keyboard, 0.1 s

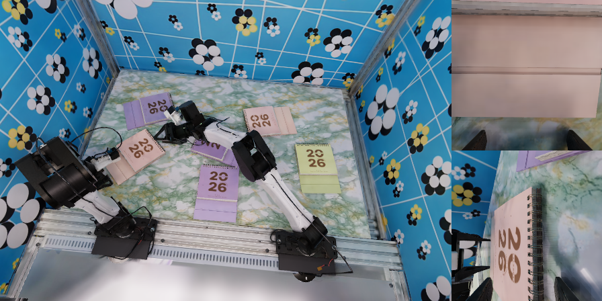R -241 850 538, -90 43 -8, 38 87 32, 53. L -434 869 374, 20 96 18, 66 0 -75, 69. Camera 883, 2 87 50, 100 -3 0

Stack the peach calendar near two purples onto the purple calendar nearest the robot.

R> a8 s7 q1 x1 L> d2 w1
